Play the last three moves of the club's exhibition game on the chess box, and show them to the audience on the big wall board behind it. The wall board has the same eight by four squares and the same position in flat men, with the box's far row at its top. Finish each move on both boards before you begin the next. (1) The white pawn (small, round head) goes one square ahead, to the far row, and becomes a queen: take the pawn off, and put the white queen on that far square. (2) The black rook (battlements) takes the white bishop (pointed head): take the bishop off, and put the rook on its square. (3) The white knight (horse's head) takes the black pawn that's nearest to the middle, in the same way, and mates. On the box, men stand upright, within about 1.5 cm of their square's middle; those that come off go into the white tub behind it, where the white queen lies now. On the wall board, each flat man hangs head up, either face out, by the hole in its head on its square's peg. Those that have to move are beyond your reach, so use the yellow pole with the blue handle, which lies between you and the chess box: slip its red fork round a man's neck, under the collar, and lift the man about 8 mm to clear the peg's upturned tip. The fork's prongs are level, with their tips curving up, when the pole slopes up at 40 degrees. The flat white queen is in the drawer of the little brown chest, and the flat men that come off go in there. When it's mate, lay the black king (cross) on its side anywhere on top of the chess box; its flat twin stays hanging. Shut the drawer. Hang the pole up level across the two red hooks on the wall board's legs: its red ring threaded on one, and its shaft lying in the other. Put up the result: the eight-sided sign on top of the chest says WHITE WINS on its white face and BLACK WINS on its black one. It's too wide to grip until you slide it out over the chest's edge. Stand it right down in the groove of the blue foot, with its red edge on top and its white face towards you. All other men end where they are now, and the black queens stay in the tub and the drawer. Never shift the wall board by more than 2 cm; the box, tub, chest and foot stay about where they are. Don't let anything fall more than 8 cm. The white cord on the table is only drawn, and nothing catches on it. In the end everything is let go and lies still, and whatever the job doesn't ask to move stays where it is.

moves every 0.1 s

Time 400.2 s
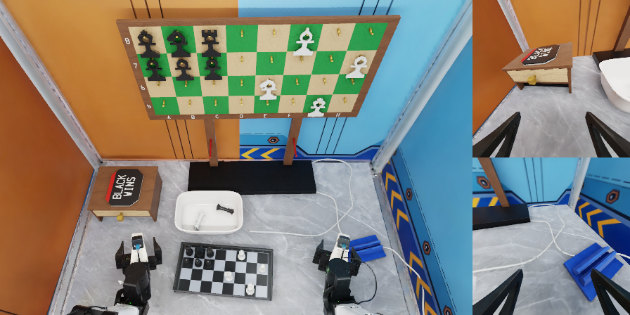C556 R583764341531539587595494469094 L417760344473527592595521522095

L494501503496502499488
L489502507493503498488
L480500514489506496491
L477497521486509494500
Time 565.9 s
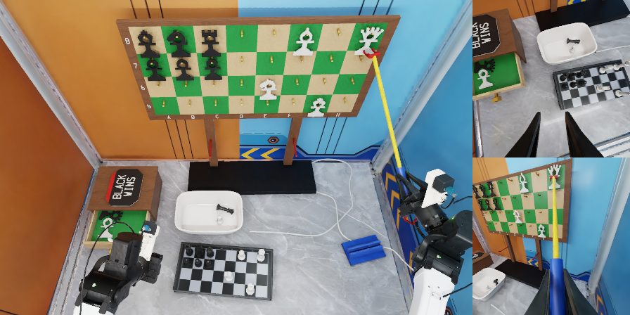C556 R606679358468496595595502532018 L443730322516583554596499472036

R502499492500497500490 L535500517499493500500
R501499494 L524499513499493500500
R500499497 L524499513499494499504
R500499499 L528500513499495499500
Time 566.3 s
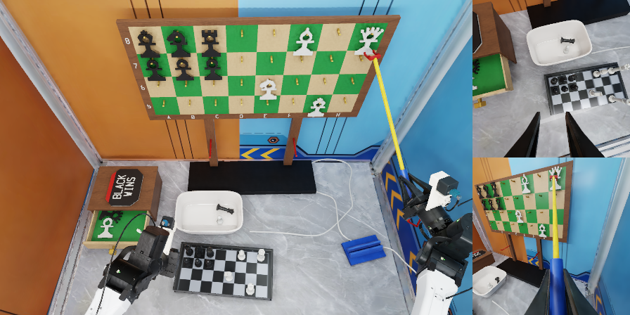C556 R607679357466495594594501534018 L453733325515585550597498474038

R501499500499501500490 L537502514498496500500
L529502512499496500500
R500502494499501501490 L528503511498496500500
R499506488498499502490 L529504510497496501500
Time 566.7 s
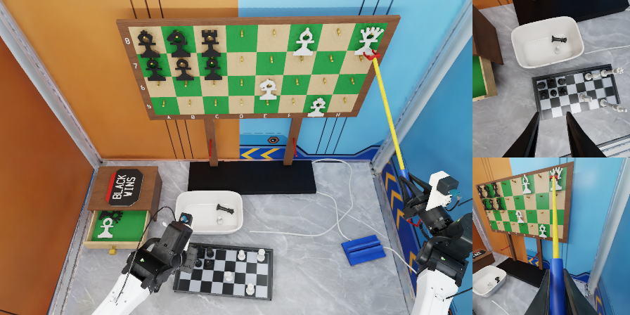C556 R607678356466495594594500534018 L464736328516587546597496474040

R497508482497499502490 L536506511496496501500
R496507479497499502490 L540510509494497502500
R493502478 L537512508493497502500
R493500479 L536510508494497502500
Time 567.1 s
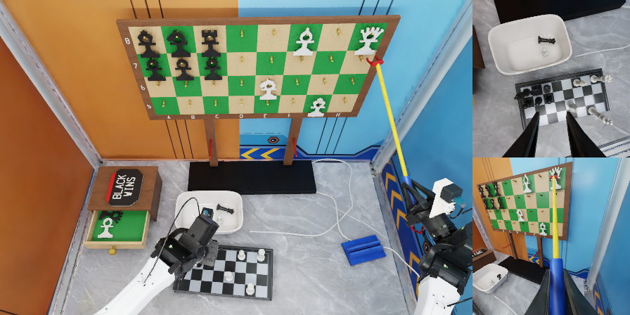C556 R608679352466496594594500534018 L479740331516590541596494474040

R494503485 L523506505496497502500
R496503491498499502490 L525507502495498502505
R498502496498500502490 L528508502494498502505
R499501498499501502490 L537510504493499501500
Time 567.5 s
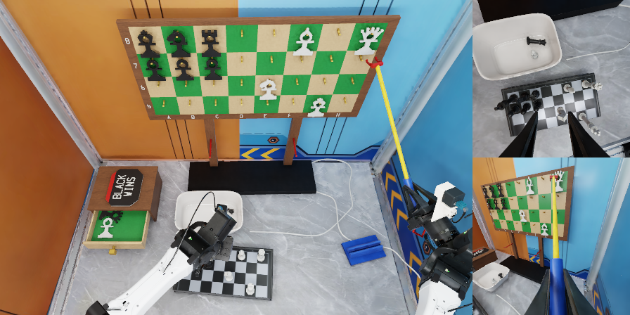C556 R608678350466495594594499534018 L489742334517591537596493475044

R500500498 L529511501493499501500
R500500498 L526512499492499502500
R499500498 L524510499493498502500
R499500498 L527510501493499502500
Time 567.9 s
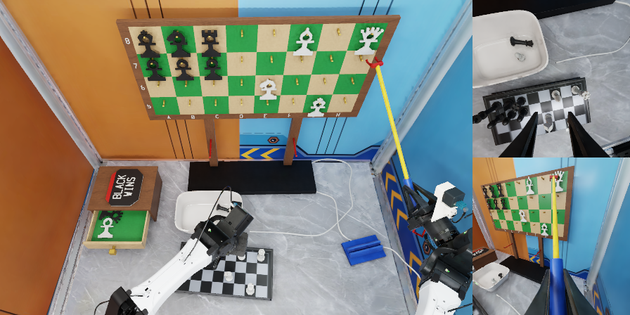C556 R608678350466495594594499534018 L499745337517593533596491475044

R499500498 L524512497493499503500
R499500498 L513510495494499504500
R499500498 L504512493494499505500
R499501498 L500513493495499505500
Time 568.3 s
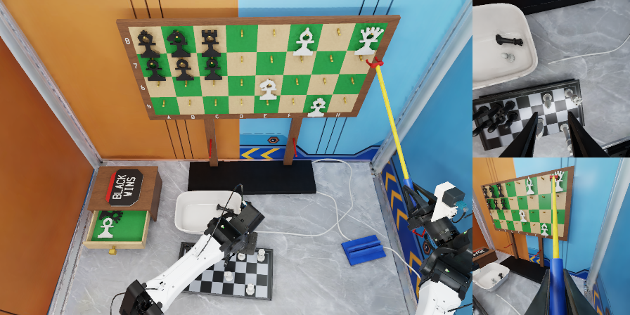C556 R608678350466495594594500534018 L505748337517594529596491475044

R499500498 L500514494495499505500
R499501498 L500515495495499505500
R499500498 L501513495496500504500
R499501498 L501510495496500504500
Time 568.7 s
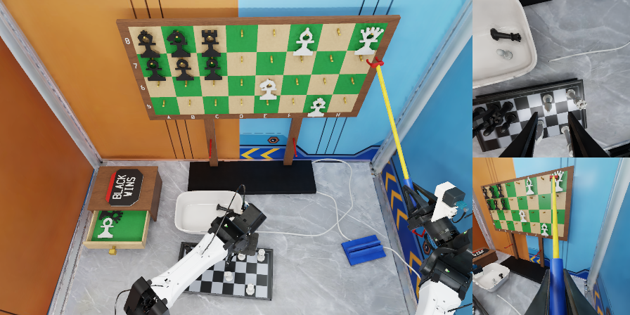C556 R608678350466495594594500534018 L505752338515595526597492476044

R499501498 L498508494497500504500
R499501498 L495508493497499504500
R499501498 L494508492497499504500
R499501498 L494508492497499504500
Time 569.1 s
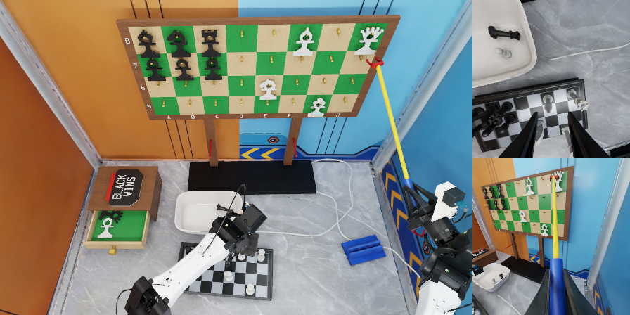C556 R607678349466495594594500534018 L505753337514596525597492476044

R499501498 L495506493497499504500
R500502499 L496504494498499504500
R500503500 L496504494498499504500
R501503500 L495504494498499504500
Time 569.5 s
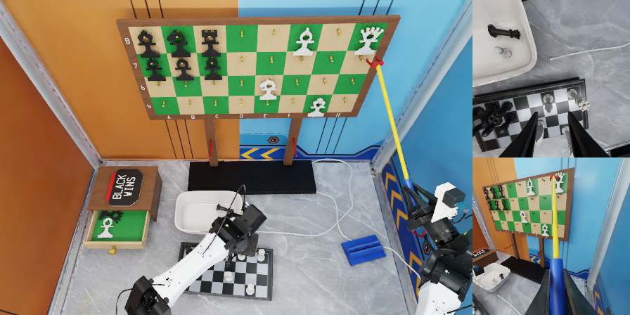C556 R607677349466495594594500534018 L505753337514596525597492476044

R501504501 L495504494498499504500
R501503501 L496504494498499504500
R501503501 L496504494498499504500
R501503501 L496504494498499504500
R501503501 L495504494498500504500
R501503501 L496504494498500504500
R501503501 L496503495498500503500
R501502500 L497503496498500503500
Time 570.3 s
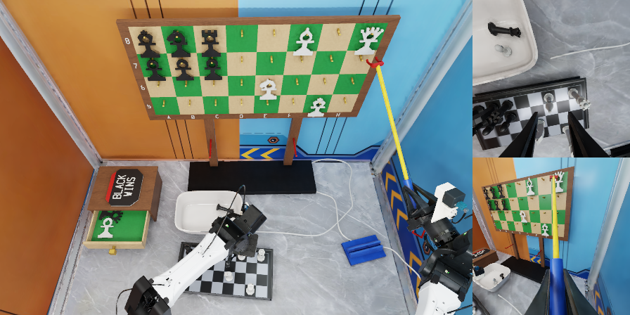C556 R607678349466495594594500534018 L504754337513596524597493476044

R501502500 L497503496499500503500
L498503496
L498503497
L498503497
L498503497
L498503497
L498503497
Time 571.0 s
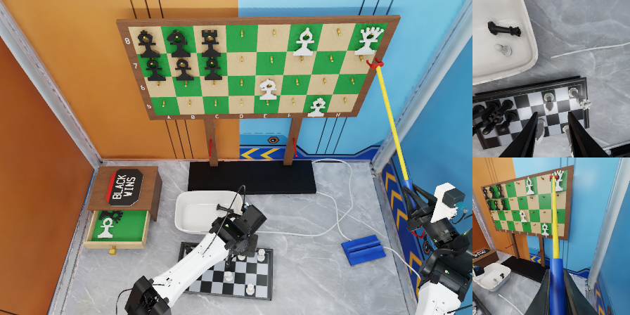C556 R607678349466496594594501534018 L504754336513596524597493476044

L498503497
L498502498
L498502499
L499501500
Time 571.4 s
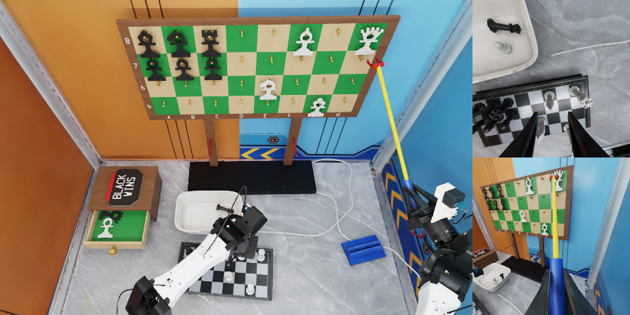C556 R607678349466496594594501534018 L504754335511597523597495476044

L499501501
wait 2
L499509500498499502500
L498517500497499503500
L499517500497499503500
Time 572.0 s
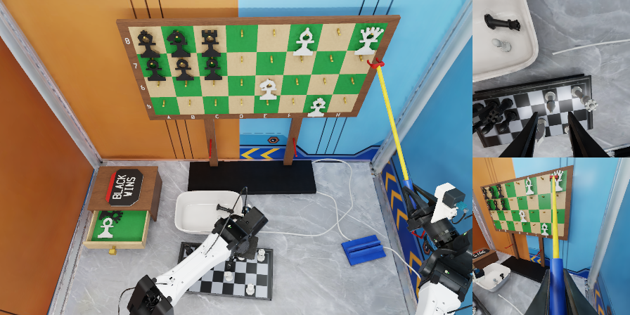C556 R607678349466496594594501534018 L504757335509597521597496476044

L499516499497500503500
L499514499497500503500
L498513499497500502500
L499510499
